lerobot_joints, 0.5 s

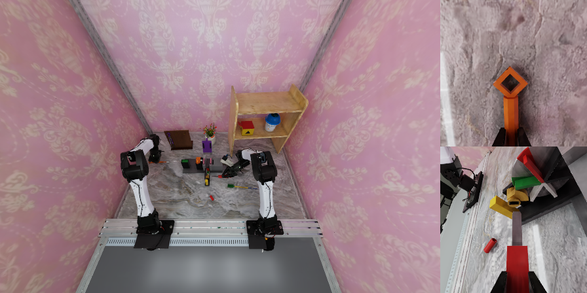R joints 14 127 82 -66 -64 -65, 296 -80 62, -37 83 -41, 72 -2 -69, 19. L joints 11 131 102 -58 -15 -79, 434 433 15, -1 25 -97, 100 1 0, 11. Camera -111 -54 898, 62 0 -79, 0 -100 0
{"right_j1.pos": 13.5, "right_j2.pos": 127.2, "right_j3.pos": 81.8, "right_j4.pos": -65.6, "right_j5.pos": -63.7, "right_j6.pos": -65.0, "right_grip.pos": 21, "left_j1.pos": 11.3, "left_j2.pos": 131.5, "left_j3.pos": 102.3, "left_j4.pos": -57.6, "left_j5.pos": -14.6, "left_j6.pos": -79.4, "left_grip.pos": 12}

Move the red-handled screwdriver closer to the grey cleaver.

{"right_j1.pos": 13.5, "right_j2.pos": 127.3, "right_j3.pos": 81.9, "right_j4.pos": -67.2, "right_j5.pos": -64.0, "right_j6.pos": -65.0, "right_grip.pos": 8, "left_j1.pos": 11.3, "left_j2.pos": 131.5, "left_j3.pos": 102.3, "left_j4.pos": -57.6, "left_j5.pos": -14.6, "left_j6.pos": -79.4, "left_grip.pos": 3}
